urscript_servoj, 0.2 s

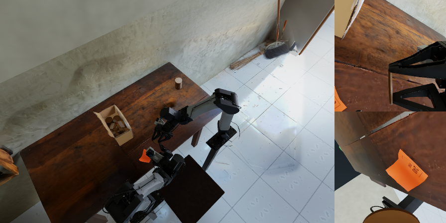R joints 46 95 48 3 -31 87, 227 47 100, 6 81 -59, -44 -51 -74, 48. L joints -84 68 21 4 -62 -74, 171 80 126, 91 -26 -32, -6 -84 54, 51. Camera -175 300 1147, 41 -35 -84, -65 -76 0
servoj([0.8016, 1.6523, 0.8458, 0.0503, -0.5458, 1.5168]) # right
rq_move(124) # right
servoj([-1.4736, 1.1863, 0.3631, 0.0753, -1.0776, -1.2907]) # left
rq_move(118) # left

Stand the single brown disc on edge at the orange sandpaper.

servoj([0.8065, 1.6406, 0.8645, 0.0575, -0.5529, 1.5178]) # right
rq_move(142) # right
rq_move(120) # left
